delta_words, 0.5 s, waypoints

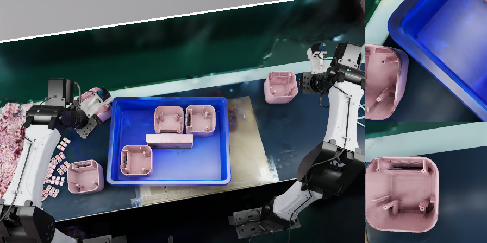R 398 890 426, -9 91 41, 100 8 5, 25. L -272 895 302, 25 92 29, 68 4 -73, 26. Camera 1051, 0 95 31, 100 0 0

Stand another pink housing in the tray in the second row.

R right 0 open 1 L left 37 up 6 away 21 tipaway 2 cw 7 tipright 1
